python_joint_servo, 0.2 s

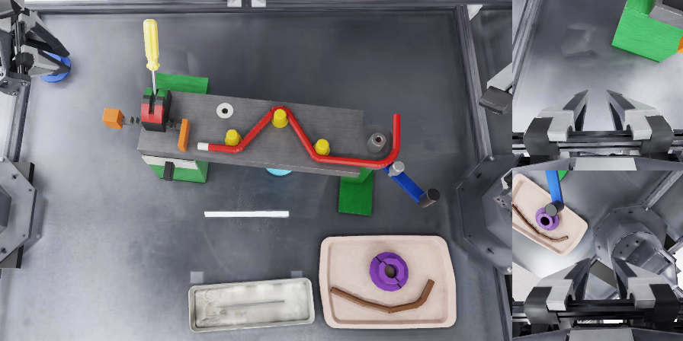R joints 4 -48 39 0 100 54, -4 -351 239, 1 0 -100, 65 -76 1, 28. L joints 74 -24 48 -39 55 81, 221 288 160, 11 -57 -81, -97 -22 3, 23. Camera -151 -22 794, 29 1 -96, 0 -100 -1
right.servo_j([0.066, -0.832, 0.672, -0.009, 1.737, 0.942])
right.gripper.move(0.028)
left.servo_j([1.290, -0.427, 0.842, -0.688, 0.968, 1.415])
left.gripper.move(0.023)

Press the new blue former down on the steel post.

left.servo_j([1.430, -0.321, 0.866, -0.781, 0.990, 1.646])
